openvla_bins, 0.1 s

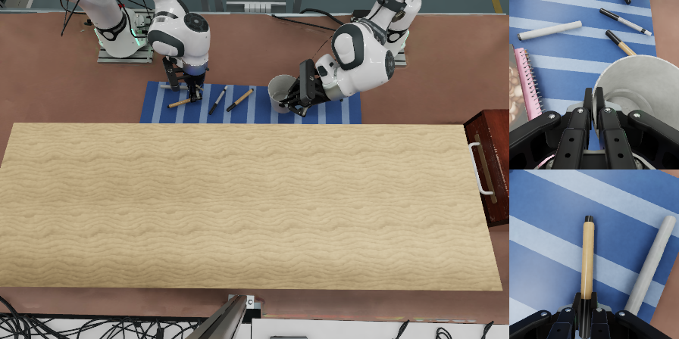R -238 -275 1169, -22 40 89, -36 -88 31, 14. L 96 -219 1012, -71 13 69, 1 -98 19, 7. Camera 1034, -1 -32 -95

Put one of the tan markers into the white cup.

129 126 121 128 128 128 1 128 128 128 128 128 128 1
